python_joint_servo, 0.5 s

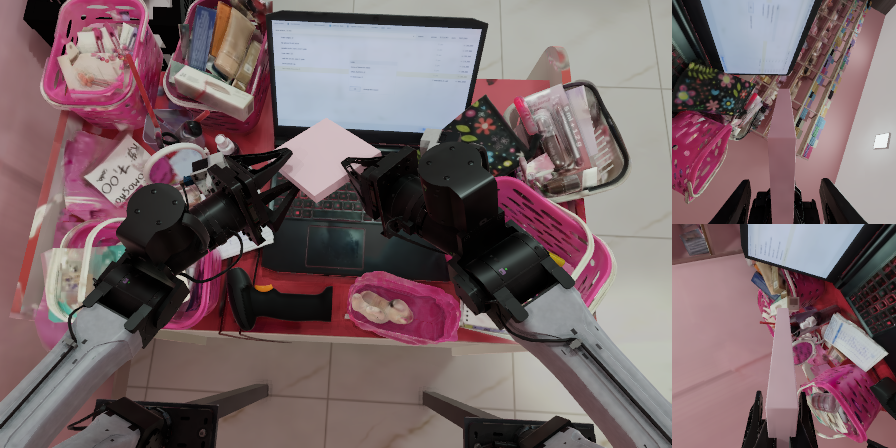R joints 35 87 76 -15 -13 95, 363 -7 297, 58 69 -44, -44 -20 -88, 8. L joints -24 75 49 14 22 -113, 361 77 281, 67 -71 -20, 45 18 88, 51. Camera 125 -13 860, 28 4 -96, 4 -100 -3
right.servo_j([0.617, 1.520, 1.318, -0.270, -0.226, 1.660])
right.gripper.move(0.008)
left.servo_j([-0.423, 1.314, 0.848, 0.252, 0.383, -1.966])
left.gripper.move(0.051)

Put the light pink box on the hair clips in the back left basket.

right.gripper.move(0.001)
left.servo_j([-0.423, 1.314, 0.848, 0.254, 0.382, -1.969])
left.gripper.move(0.036)
